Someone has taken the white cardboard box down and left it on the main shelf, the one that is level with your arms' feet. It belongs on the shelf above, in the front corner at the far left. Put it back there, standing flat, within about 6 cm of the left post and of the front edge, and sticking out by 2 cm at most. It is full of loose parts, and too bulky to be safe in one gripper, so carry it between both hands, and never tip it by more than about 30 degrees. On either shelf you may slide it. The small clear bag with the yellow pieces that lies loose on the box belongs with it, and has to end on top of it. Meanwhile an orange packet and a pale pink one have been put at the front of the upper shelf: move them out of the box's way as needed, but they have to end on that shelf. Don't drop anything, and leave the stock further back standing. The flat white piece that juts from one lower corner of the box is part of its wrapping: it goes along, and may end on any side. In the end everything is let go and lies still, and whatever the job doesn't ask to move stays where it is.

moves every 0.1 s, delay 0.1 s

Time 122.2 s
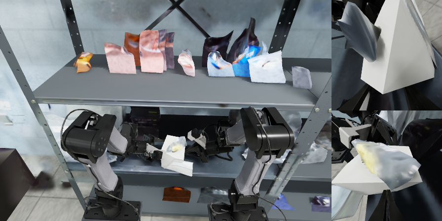C535 R520666398411542516517498598002 L496666406584542534481582446062

R506509488498498494540 L493498501500499499500
R505509486498496495539 L492499499500498499500
R504509487498496496519 L492498499501496499500
R502509492499497496510 L493498499502495500500
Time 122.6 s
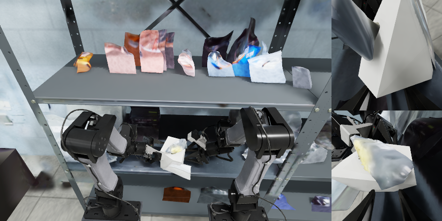C535 R520666397411543515515497599055 L496667404585543532480580444062

R501509496499498496500 L495496501503495500500
R498509497498499495500 L498494506504495500500
R496509497498500495500 L501494509503495500500
R492504500500500497500 L507491507503497498500
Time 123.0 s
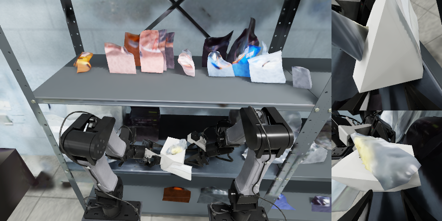C535 R520667396411544513513496599060 L495669401585544531480579443062

R489500502501499498500 L510489504503499497500
R489499502 L510488504503500497500
R489496502504497500500 L512486500503503495500
R489494503505496501500 L514485496502506494500
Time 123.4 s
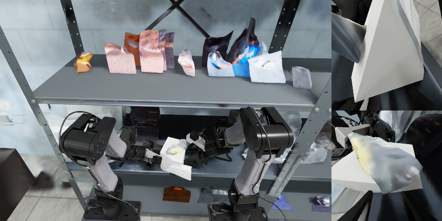C535 R519668396412545513514498599060 L496670401583545532480579442062

R489492503507496502500 L516484493501508493500
R489491503507496502500 L517483492501509492500
R488489503508495503500 L518482489501510491500
R487488504508495504500 L520481487501512490500
R486486504509494504500 L521480484500513490500
R486486504509494504500 L521480484500513490500
R486486504509494504500 L521480484500513490500
R486486504509494504500 L521480484500513490500
R486486504509494504500 L521480484500513490500
R486486504509494504500 L521480484500513490500
R486486504509494504500 L521480484500513490500
R486486504509494504500 L521480484500513490500
R486486504509494504500 L521480484500513490500
R486486504509494504500 L521480484500513490500
R494493502505498501500 L511489492501507494500
R502499500501502498500 L501499499503501498500
R503500499501502497500 L499500500503500498500
R507500499501502497500
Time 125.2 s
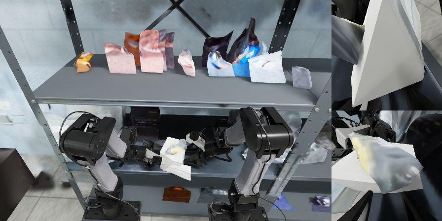C535 R519668396412545513514498599060 L496670401583544533480580444062

R511499499501502498500
R510500496 L501498500
R507501491 L501497500
R503502487 L501496502
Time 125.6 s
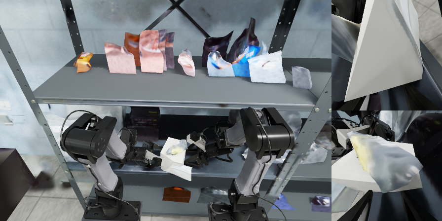C535 R520668395412545514514497599060 L496671400584544532480580443062

R500503485 L501495504
R497502490 L501495506
R494502493 L500494507
R491500497500500498500 L503494505502500499500
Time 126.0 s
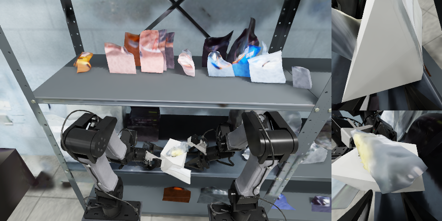C535 R520668392412545515516497599060 L496671399585544530480579443062

R488498499502499499500 L506493501502501498500
R489495500503498500500 L508492498501504497500
R490493501505498501500 L510491494501506496500
R490493502506497501500 L512490491500507495500
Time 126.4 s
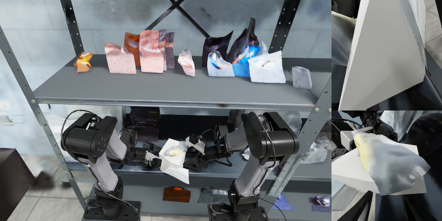C535 R518668392412545515516498599060 L496671399584544531480579443062

R490492502506497501500 L513489490500508494500
R490491503507496502500 L515488487500510493500
R489489503508496502500 L516488485499511493500
R488488504509495503500 L518487482499513492500
